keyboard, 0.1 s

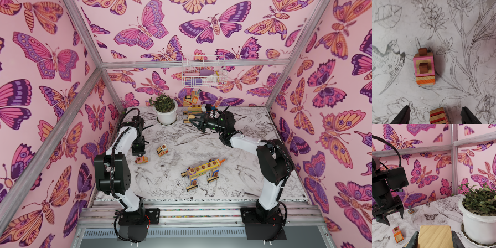R 22 635 539, -94 -6 33, 31 14 94, 31. L -279 804 435, -13 99 4, -19 -6 98, 52. Camera 908, -1 79 62, 100 2 0

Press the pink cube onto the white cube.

R> x31 L> f5 s1
